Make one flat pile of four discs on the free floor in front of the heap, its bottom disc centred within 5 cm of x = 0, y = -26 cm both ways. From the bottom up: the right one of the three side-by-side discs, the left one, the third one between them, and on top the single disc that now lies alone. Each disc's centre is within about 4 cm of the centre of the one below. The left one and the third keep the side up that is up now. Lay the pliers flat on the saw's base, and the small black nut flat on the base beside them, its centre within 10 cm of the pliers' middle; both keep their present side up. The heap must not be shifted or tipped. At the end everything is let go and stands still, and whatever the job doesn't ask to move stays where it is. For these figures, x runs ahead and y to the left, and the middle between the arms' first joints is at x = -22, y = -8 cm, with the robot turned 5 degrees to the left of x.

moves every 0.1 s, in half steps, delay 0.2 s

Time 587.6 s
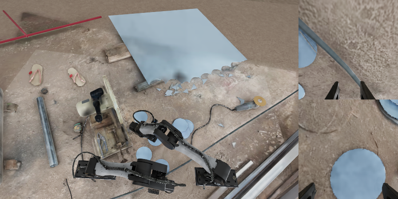C558 R512795359539587529578485440093 L512790272497600500483500401031

hold
hold
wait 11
R495502490509490492500
R490502481520480486500
R492516485519482487500
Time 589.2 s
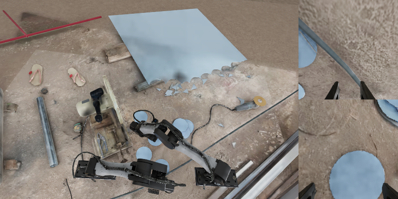C558 R513795359540587529578484439093 L512790272497600500483500401031

R488526492515486492500
R486528509513494498500
R491526519510498501500
R491516519510498501500
R493508518507498501500
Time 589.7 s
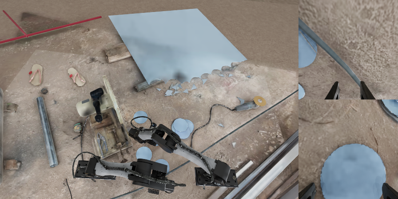C558 R513801354543583536581482445093 L512790272497600500483500401031

R493506518507498501500
R495510514
R499514507503500500500
R503518500500500500500
R513524488494500500500
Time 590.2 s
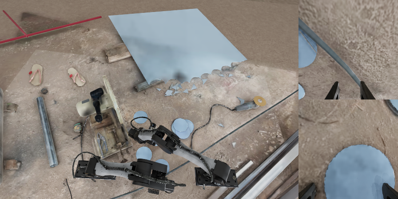C558 R512802356542582539582484445093 L512790272497600500483500401031

R523532477490500499500
R531532471489500498500
R537534466487500497500
R548532460486500495500
R558532452484500491500
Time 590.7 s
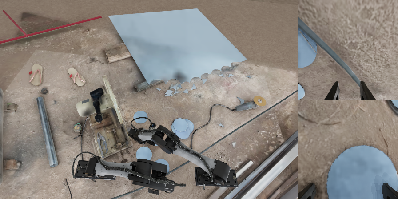C558 R512803357541582541582486445093 L512790272497600500483500401031

R565530447482500490500
R562528448482500493500
R563526446481502491500
R560526446480502493500
R557524447480500493500
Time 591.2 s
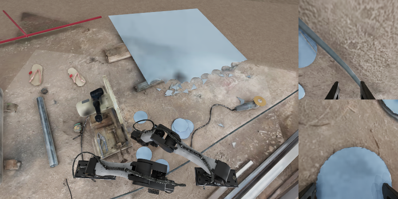C558 R517803354541581543582488445093 L512790272497600500483500401031

R561522445480500493500
R560522446480500493500
R557520447480500493500
R556520448480500493500
R557518447481500491500
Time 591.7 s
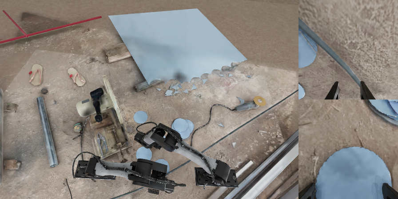C558 R522803350541581543582488444093 L512790272497600500483500401031

R556516448482500493500
R556516448481500494500
R553514448481500494500
R549514450483500495500
R549514450481500494500
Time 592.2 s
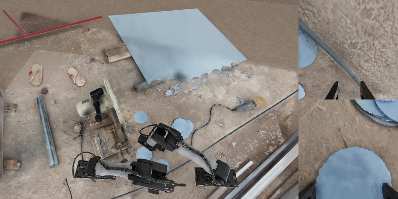C558 R529803347541580543582488444093 L512790272497600500483500401031

R548512451483500495500
R544510453483500495500
R544510453481500494500
R537510458483500495500
R533510462483500495500
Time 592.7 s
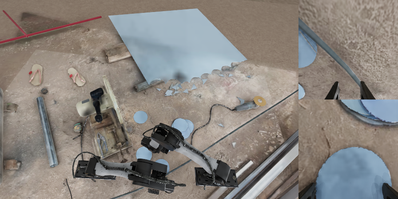C558 R534803343541580543582488444093 L512790272497600500483500401031

R534508461481500494500
R536508459482500493500
R538506459482500493500
R536506462482500493500
R529508464482500493500
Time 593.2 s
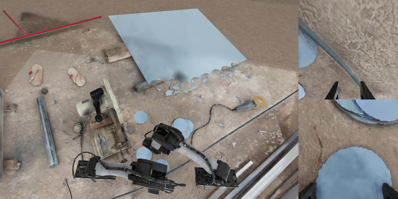C558 R536803341541581543582488444093 L512790272497600500483500401031

R524508470484500494500
R522508469484500494500
R522508469484500494500
R522508469484500494500
R522508469484500494500
R522508469484500494500
R522508469484500494500
R506506481486490495500
R488506492489480498500
R496508486487480497500
R507512480486486498500
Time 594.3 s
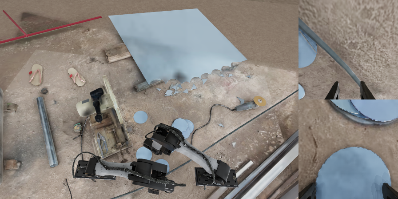C558 R538803341541580543583487445093 L512790272497600500483500401031

R519514472486490498500
R527514466484494497500
R533512462484494497500
R540510458483496495500
R548508454481496494500
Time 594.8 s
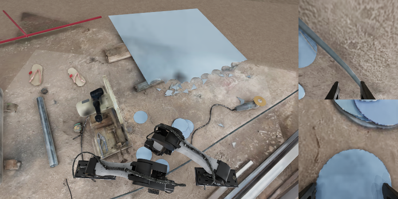C558 R538803341538580546585488449093 L512790272497600500483500401031

R546508453483496495500
R544508456483496495500
R542508457483498495500
R543508460486498495500
R544506459486498495500
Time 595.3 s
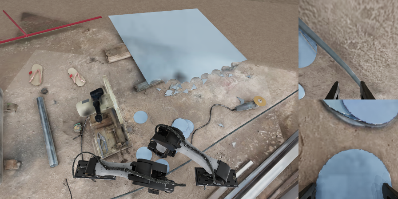C558 R544803338538580547586488451093 L512790272497600500483500401031

R548506457484498494500
R548506457484498494500
R547506459484500494500
R548506460484500494500
R548504460484500494500
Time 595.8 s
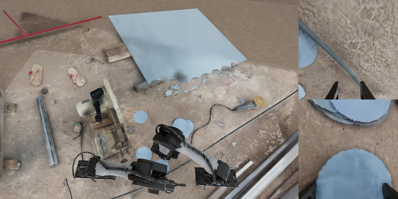C558 R548803334537580547587489451093 L512790272497600500483500401031

R547504461484500494500
R544504464485500492500
R536504471485500492500
R532504472487500494500
R535504472487500494500
